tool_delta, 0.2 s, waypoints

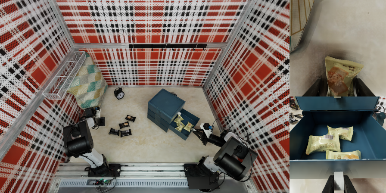R 350 784 338, -70 37 61, 66 1 75, 13. L -362 880 462, -4 87 49, 100 0 9, 51. Camera 895, 0 77 64, 100 0 0

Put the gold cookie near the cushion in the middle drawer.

R500500500500500500487 L500500501500499500495
